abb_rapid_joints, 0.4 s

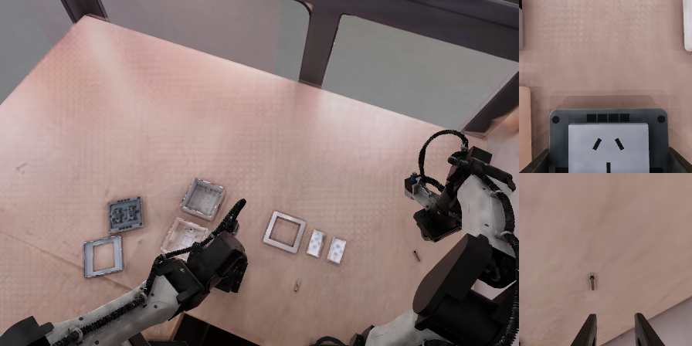R joints -30 104 78 -65 10 -54, 270 -416 80, -10 -14 -99, 42 -90 9, 30. L joints -45 73 29 -21 -10 -22, 206 65 25, 42 -18 -89, -35 -94 2, 81. Camera 21 -5 839, 46 -1 -89, 2 -100 2
T_ROB_R: MoveAbsJ [-29.6,103.8,78.1,-65.3,9.9,-53.7], vmax, fine, tool0;
T_ROB_R: g_MoveTo 30.0;
T_ROB_L: MoveAbsJ [-45.3,72.7,29.1,-21.2,-9.8,-22.4], vmax, fine, tool0;
T_ROB_L: g_MoveTo 81.4;

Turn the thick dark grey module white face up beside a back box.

T_ROB_R: MoveAbsJ [-29.9,104.7,75.9,-68.5,9.8,-54.3], vmax, fine, tool0;
T_ROB_R: g_MoveTo 29.3;
T_ROB_L: MoveAbsJ [-45.0,75.3,29.0,-17.5,-12.1,-22.1], vmax, fine, tool0;
T_ROB_L: g_MoveTo 67.5;
